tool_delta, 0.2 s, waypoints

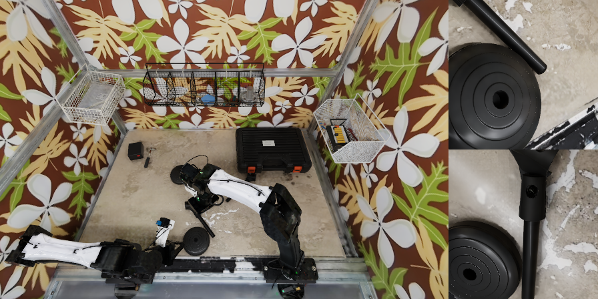R -102 770 292, -18 98 -11, 74 21 64, 10. L -172 797 167, 64 65 41, 76 -58 -29, 0. Camera 889, -1 79 62, 100 2 0

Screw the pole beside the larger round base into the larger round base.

R503501535489497502507 L500500500
